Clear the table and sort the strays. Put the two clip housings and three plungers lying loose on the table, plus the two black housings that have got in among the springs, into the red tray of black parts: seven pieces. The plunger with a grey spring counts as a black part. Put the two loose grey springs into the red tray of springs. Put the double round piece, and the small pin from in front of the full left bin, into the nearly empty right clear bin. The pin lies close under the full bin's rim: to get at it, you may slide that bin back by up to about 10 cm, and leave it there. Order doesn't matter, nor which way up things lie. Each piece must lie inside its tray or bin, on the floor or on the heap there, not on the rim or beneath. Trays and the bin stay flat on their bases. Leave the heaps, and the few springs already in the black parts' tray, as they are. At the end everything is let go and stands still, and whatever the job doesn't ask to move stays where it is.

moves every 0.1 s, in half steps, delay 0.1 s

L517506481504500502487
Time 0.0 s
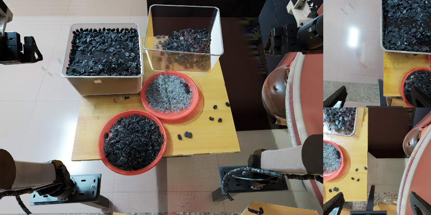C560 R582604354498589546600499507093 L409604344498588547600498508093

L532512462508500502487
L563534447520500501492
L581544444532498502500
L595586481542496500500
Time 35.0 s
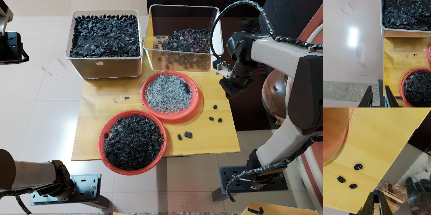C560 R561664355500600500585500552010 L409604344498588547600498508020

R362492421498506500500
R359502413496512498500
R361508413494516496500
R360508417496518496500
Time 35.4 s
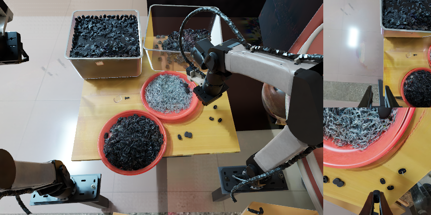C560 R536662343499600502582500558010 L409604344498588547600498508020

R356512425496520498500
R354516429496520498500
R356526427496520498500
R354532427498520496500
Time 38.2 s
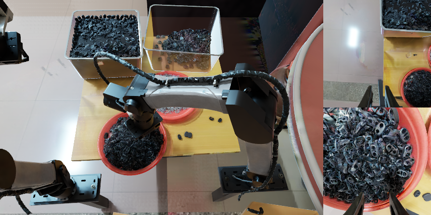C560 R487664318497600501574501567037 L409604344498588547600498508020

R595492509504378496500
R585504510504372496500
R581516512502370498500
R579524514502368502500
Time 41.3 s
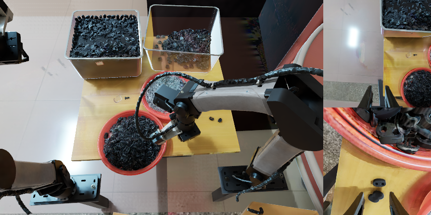C560 R519676320501600500457501590037 L409604344498588547600498508020

R490532501
R490530501
R492528498
R492524498
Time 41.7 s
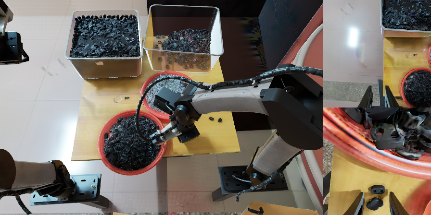C560 R518679320500600501458499591037 L409604344498588547600498508020

R496520498500502498495
R496516496498500498495
R496514496498500498495
R496514496498500498495
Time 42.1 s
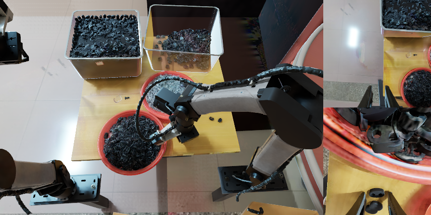C560 R518680320499600501458499591032 L409604344498588547600498508020

R496514496498500498495
R496510496500500498495
R496508498500500500495
R496508500500502500495
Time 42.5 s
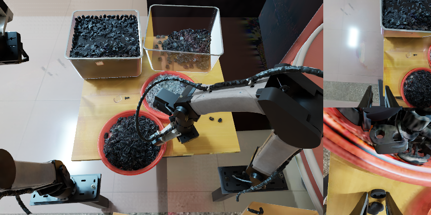C560 R518680320500600500458500591026 L409604344498588547600498508020

R496508500500502500495
R496506502500502500495
R496498502500500500495
R496490502500500500495
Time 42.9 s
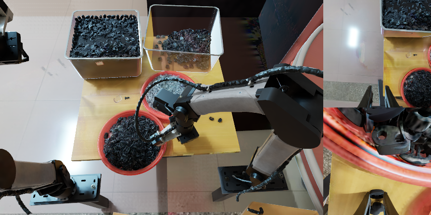C560 R518680320501600500458500591019 L409604344498588547600498508020

R498466502500500500495
R494442502502500500495
R496424502502500500495
R500414500502500502508
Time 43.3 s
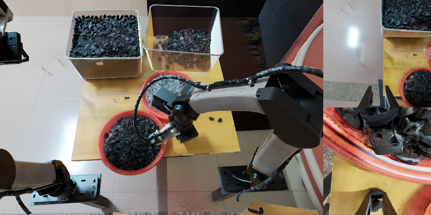C560 R517678320501600500458501591018 L409604344498588547600498508020

R506422500
R510434497
R512454497
R510464497
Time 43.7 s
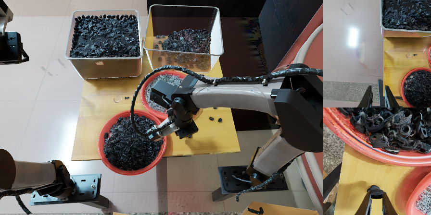C560 R516670320500600500458500591018 L409604344498588547600498508020

R508468500
R504468502
R500468502
R500468504
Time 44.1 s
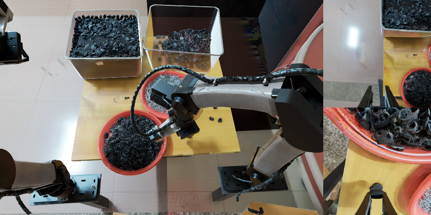C560 R517670320502600499458502591018 L409604344498588547600498508020

R498474504
R500484502
R502496500
R504502500
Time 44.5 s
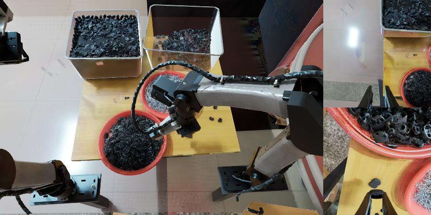C560 R517666320500600500458499591018 L409604344498588547600498508020

hold
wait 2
R482496497
R464492494
R425486484
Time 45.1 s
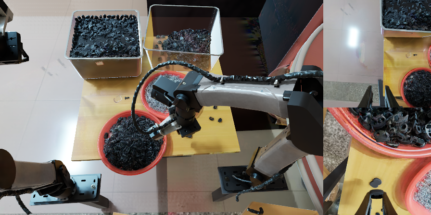C560 R516665320499600501458499591018 L409604344498588547600498508020

R399490473
R382512466498502494500
R380528462496504492500
R402546469496506492500
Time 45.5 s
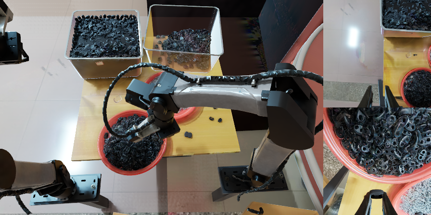C560 R498662316497600502456497590018 L409604344498588547600498508020

R423556476498508492500
R453550484498508494500
R463540490500506496500
R478528495
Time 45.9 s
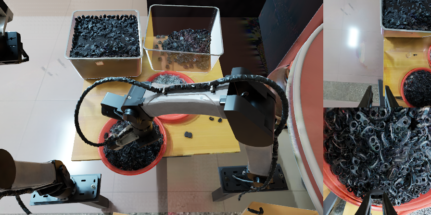C560 R486668312500600500457500590018 L409604344498588547600498508020

R484520497
R490518499500502500515
R492518498500500500515
R492518500500500500509
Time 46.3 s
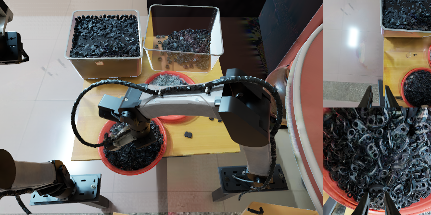C560 R484669312500600501459499591028 L409604344498588547600498508020

R494518498
R496516498
R498512498
R500506498
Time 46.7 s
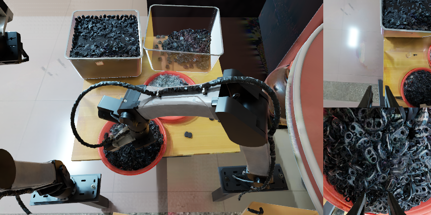C560 R483671312500600501459499591032 L409604344498588547600498508020

hold
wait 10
R516472507500506502500
R529444515502514506500
R574424534502530508500
